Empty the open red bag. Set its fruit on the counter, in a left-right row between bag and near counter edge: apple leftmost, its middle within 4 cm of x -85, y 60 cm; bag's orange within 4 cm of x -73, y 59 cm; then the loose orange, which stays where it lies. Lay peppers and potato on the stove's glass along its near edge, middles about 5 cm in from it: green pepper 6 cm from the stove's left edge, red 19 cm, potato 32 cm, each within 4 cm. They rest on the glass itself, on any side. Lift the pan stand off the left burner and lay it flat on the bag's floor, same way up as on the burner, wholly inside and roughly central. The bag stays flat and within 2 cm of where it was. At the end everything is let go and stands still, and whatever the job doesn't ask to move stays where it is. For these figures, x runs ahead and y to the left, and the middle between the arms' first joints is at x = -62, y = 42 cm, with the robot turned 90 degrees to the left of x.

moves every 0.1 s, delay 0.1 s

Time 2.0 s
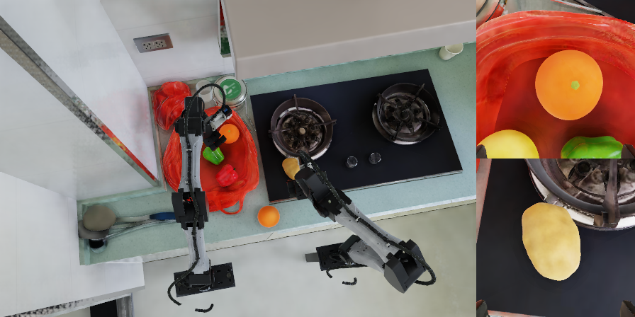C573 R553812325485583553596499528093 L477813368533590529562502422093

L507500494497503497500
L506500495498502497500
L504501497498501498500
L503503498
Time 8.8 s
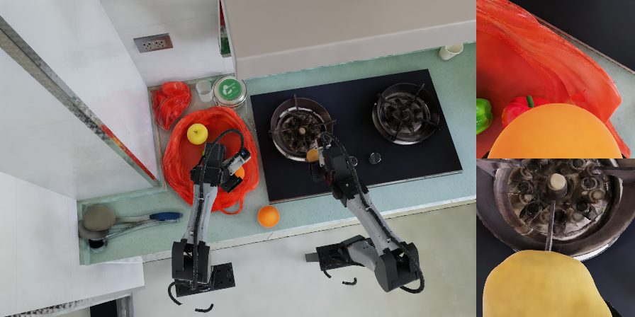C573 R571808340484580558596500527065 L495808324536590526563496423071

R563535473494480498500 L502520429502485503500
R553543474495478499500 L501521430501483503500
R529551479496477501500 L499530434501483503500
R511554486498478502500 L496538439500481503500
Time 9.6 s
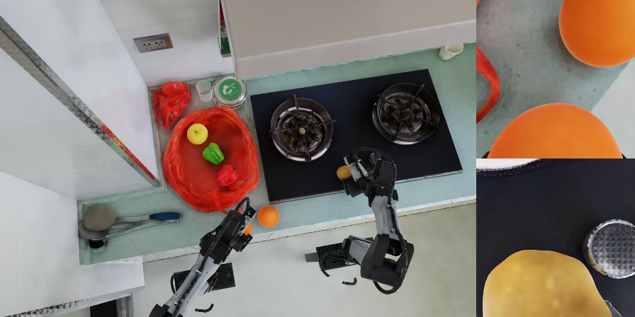C573 R598830332474584548588500548065 L499829281529591531578496438071

R497512500502498502500 L496522511505493502500
R497510497500499503500 L497517511504495502500
R496509495499499503521 L496512507503497502500
R496509494498499503521 L494510504502498503500
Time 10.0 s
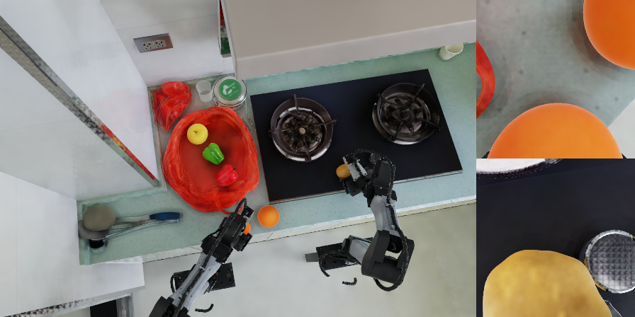C573 R599830334474582550587497549069 L500833283529589534581497441071

R496510493497499504513 L492510501501498504500
R496510492497499504500 L492510499500498505500
R496509492497500503500 L492510499500498505500
R497506494498500502500 L491510499500498505500
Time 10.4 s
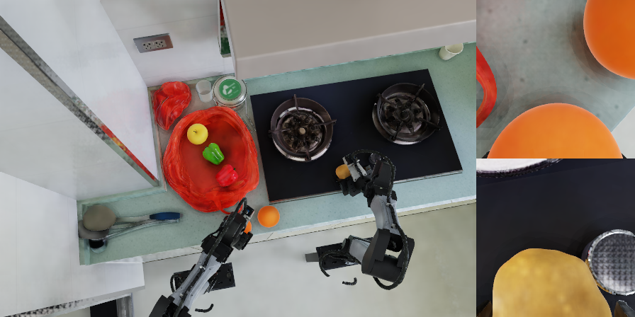C573 R598832333473582550587499549086 L501833284530588536581497442071

R498502497 L491510498500498505523
L491510497499499505523
L493508496498499504514
hold
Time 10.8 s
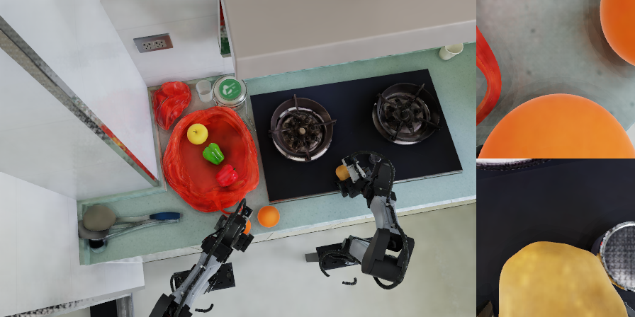C573 R597832332471582549587501550086 L498836284525590537582500443092

L501498500
L502498500
R502490497 L502498500
R503480494 L502498500
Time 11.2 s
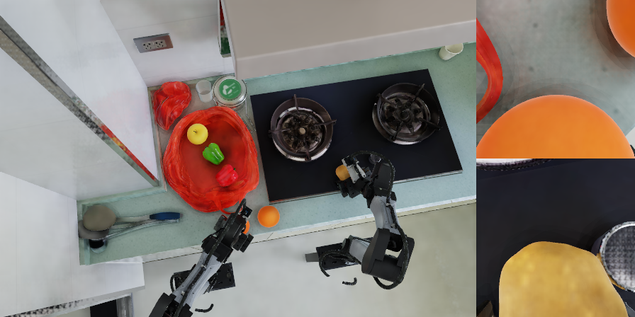C573 R597833332471583549587501550086 L498836284524590536582501443093

R506462490 L500487499
R508446489 L499476497
R517439497500496500507 L497457494
R524442502497494500507 L494446491
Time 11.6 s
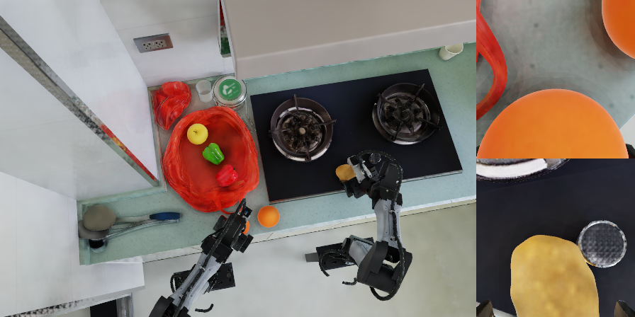C573 R601821331473581551588499548087 L498832283524590537582501443093

R534456516494490501500 L491449499498493500500
R538469526493487501500 L488459507495485501500
R535481529493486501500 L488477521493474502500
R531484528495486501500 L488488533494464502500
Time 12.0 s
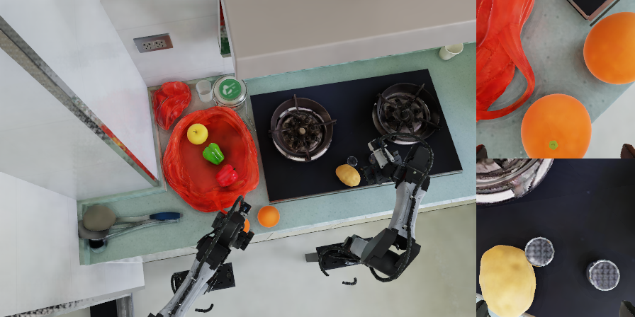C573 R615806341471583549585499552092 L498814286525588541586500449093

R522486520496488500500 L490494541495459502500
R517487515497490501500 L491493546498455501500
R506493505497493501500 L491489550501454500500
R500496499497495502500 L490490551502452499500
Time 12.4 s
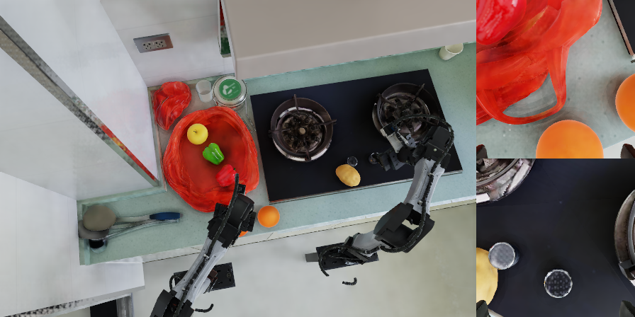C573 R624802350468584544580499560092 L497813297507592538598500482093

R496499495498497502500 L489492551502452500500
R497498496498498502500 L489494549501452500500
R498498498 L488495544501455501500
R499498499 L487497538500458501500
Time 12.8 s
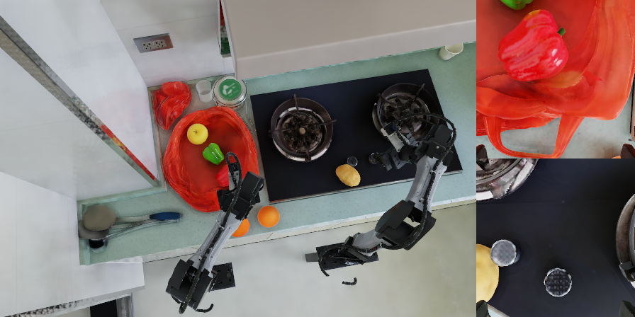C573 R624802350466584542579501562092 L497811314490592538597500526093

R499498499 L486498522500470502500
L486499508500481503500
L486500498499490503500
L488500497499494503500
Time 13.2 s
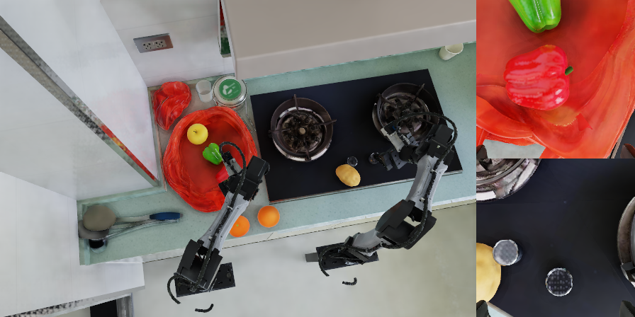C573 R624801350465584541578501563092 L496811322481592534586499551093

L490499499500496503500
L491499500500497503500
L492499501500498502500
L494499501
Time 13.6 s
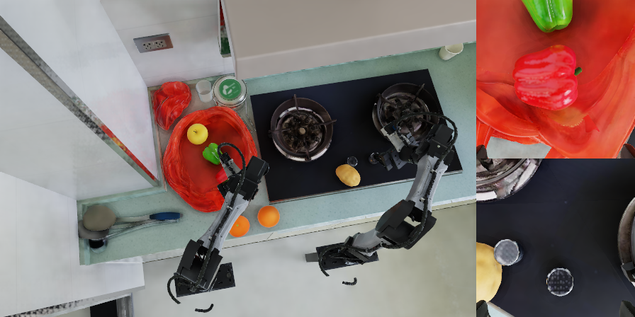C573 R624801350465584541578502563092 L494811322479592533584500554093

L497500501
hold
hold
hold
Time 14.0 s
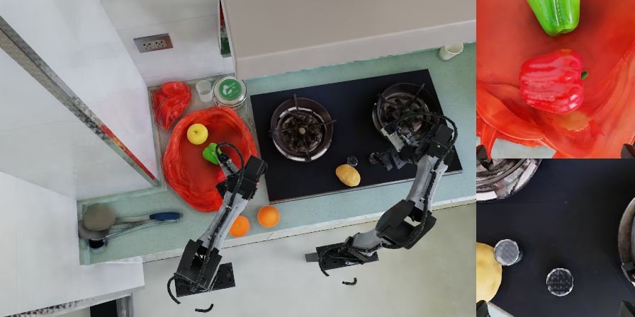C573 R624801350465584541578502563092 L493811322477592533584501555093

L496507506
L492514512500503500500
L487524516499504500500
L487533518499506500500
L491539516499506500500
L497540515500506498500
